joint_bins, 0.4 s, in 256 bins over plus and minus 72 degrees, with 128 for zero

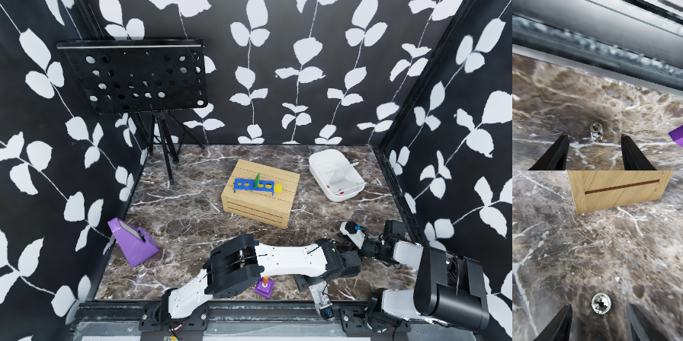R joints -20 78 20 -14 -55 -68, 231 -236 35, 43 72 -55, 85 -53 -3, 54. L joints -79 128 103 -67 -7 83, 102 -104 36, 10 6 -99, -32 95 2, 49. Camera -120 63 871, 63 0 -78, 1 -100 1

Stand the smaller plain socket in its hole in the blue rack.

128 128 128 128 128 128 150 128 128 128 128 128 128 137
